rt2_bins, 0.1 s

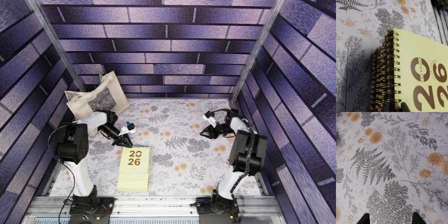R 357 -276 113, 26 69 -67, 71 -61 -35, 45. L 281 151 95, -31 -71 -64, -90 0 44, 15. Camera -124 -55 882, 64 -1 -77, 0 -100 1

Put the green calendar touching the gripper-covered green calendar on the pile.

0 128 128 128 128 128 128 136 128 128 128 128 128 128 255
